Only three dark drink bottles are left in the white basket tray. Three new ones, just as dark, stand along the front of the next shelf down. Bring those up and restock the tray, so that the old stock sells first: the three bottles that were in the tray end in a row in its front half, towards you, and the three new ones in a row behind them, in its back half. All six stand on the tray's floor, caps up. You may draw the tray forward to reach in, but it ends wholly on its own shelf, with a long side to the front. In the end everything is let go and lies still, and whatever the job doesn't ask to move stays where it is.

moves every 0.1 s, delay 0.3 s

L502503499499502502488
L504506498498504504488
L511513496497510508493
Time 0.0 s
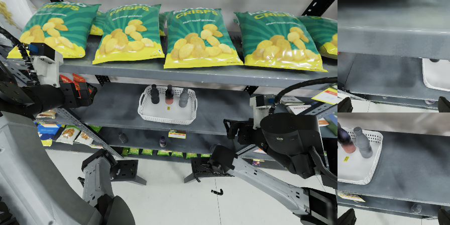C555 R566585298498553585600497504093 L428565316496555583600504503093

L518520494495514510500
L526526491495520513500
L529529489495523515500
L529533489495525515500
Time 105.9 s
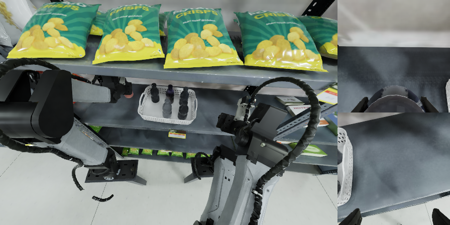C555 R570602310522562576595503470081 L439611376494548588600510502056

L545468467519505490490
L549487471508509487490
L550504472498512487490
L545525474486512492490
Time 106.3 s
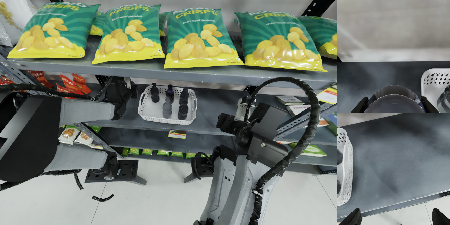C555 R570602310522562576595503470081 L453600366499526596600507499056

L540541474478511497490
L529552476473508503490
L520554479472506508490
L512547484476504510490
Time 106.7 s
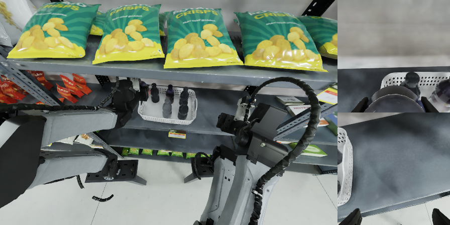C555 R570602310522562576595503470081 L470599359516527595599496484056

L508544487478503511490
L504544488482502510490
L501543489484502509490
L498537491489501507490
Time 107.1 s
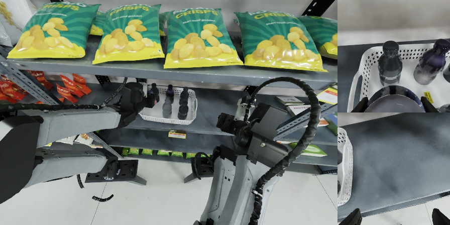C555 R570602310522562576595503470081 L476608354520545587598497479056

L498531493492500506490
L498528494494500504490
L497528493495500504490
L495525493496500504490
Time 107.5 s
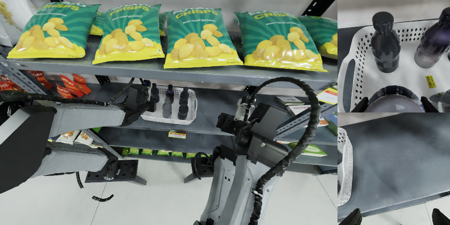C555 R570602310522562576595503470081 L477617352519557580597501477056

L495524492496500503490
L495520493496500503490
L495517494496500503490
L495516493496500503490
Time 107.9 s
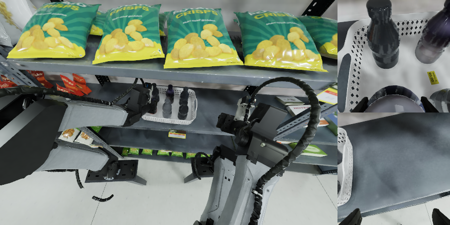C555 R570602310522562576595503470081 L477621352518558579597501477056

L496516493496500503490
L496516493496500503490
L496516493496500503490
L495515493496500503490
L496510495497500503490
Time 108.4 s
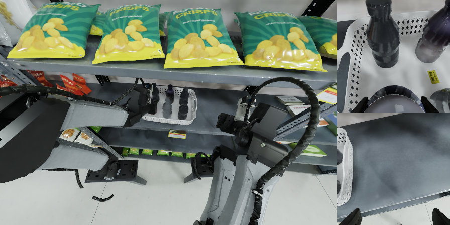C555 R570602310522562576595503470081 L477622352518558579597501477056

L498505498
L499502499
L499502499
hold
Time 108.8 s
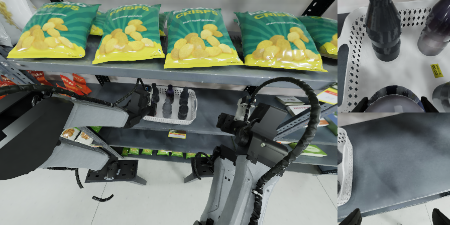C555 R570602310522562576595503470081 L476625351517561578597502477056

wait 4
L499501500500499500531
L499501500500499500531
L499501500500499500526
L500502499
L500502498
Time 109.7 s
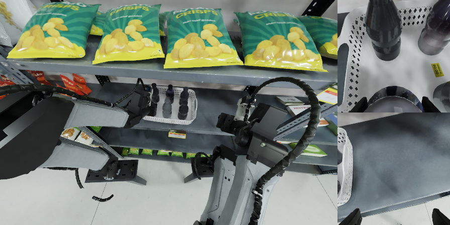C555 R570602310522562576595503470081 L476625351517560578597503477085

L500502498
L500502498
L498503494497500501500
L496505489496500502500
L493502480495501502500
L490498472495501502500
L484495462494501502500
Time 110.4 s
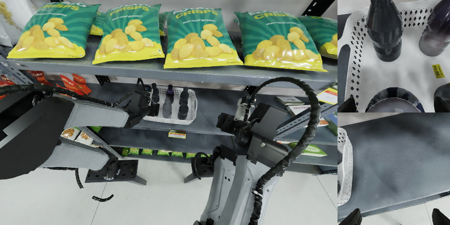C555 R570602310522562576595503470081 L476625350516561578597504477085

L480497455492502503500
L471498453491502503500
L465501451489502504500
L457506453487500504500
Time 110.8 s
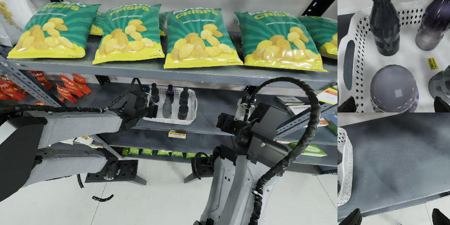C555 R570602310522562576595503470081 L473619343518560578597503475085

L451510455485499504500
L445513456484495503508
L444512455484493502508
L447505456486489499505
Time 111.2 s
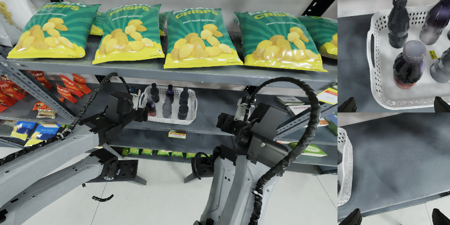C555 R570602310522562576595503470081 L461611333515559579598502480085

L452497457489486497500
L462493460493485495500
L470493461496484495500
L480495466497486495500
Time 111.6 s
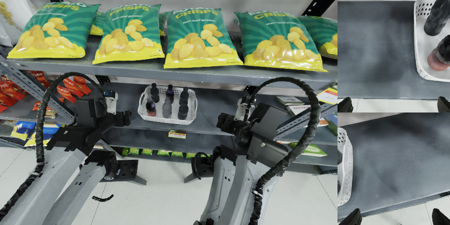C555 R570602310522562576595503470081 L438609322498564577600502502092

L485494470498486495500
L491494476499489495500
L493494480501490496500
L498496486501494497500
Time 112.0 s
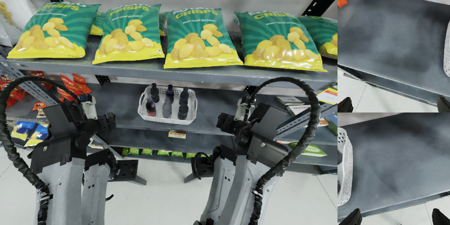C555 R570602310522562576595503470081 L426605312480565574597499526092

L502497491501497498500
L505497496
L505497497
L504497498
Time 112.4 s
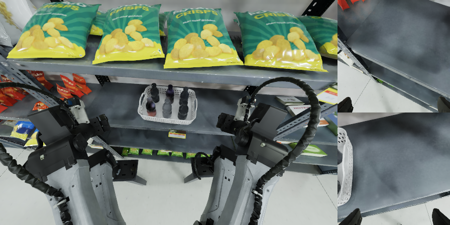C555 R570602310522562576595503470081 L422604308472565571593498538092

L505496498
L505496499
L505496499
L504497499
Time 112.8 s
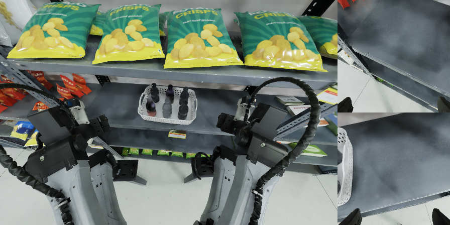C555 R570602310522562576595503470081 L422604307472565571592498538092

L503499500
L502500500
hold
hold
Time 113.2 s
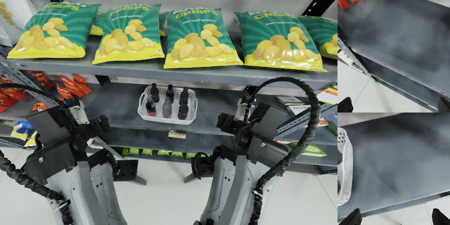C555 R570602310522562576595503470081 L423603307473564572593497538092

hold
hold
hold
hold
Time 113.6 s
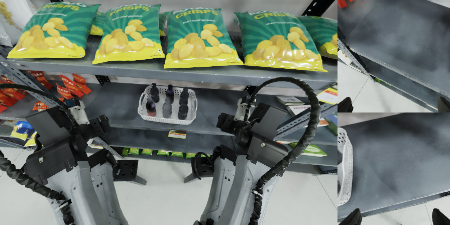C555 R570602310522562576595503470081 L423603307474565572593496537092

hold
hold
hold
hold
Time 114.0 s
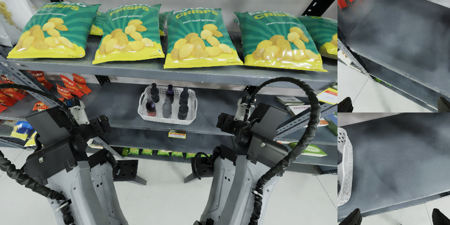C555 R570602310522562576595503470081 L423603307474565572593496537092

hold
hold
hold
hold
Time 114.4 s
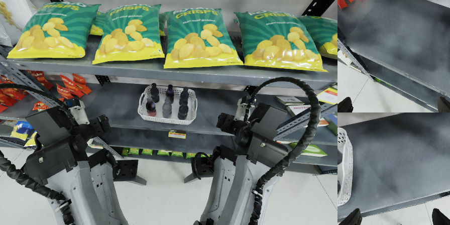C555 R570602310522562576595503470081 L423603307474565572593496537092

done
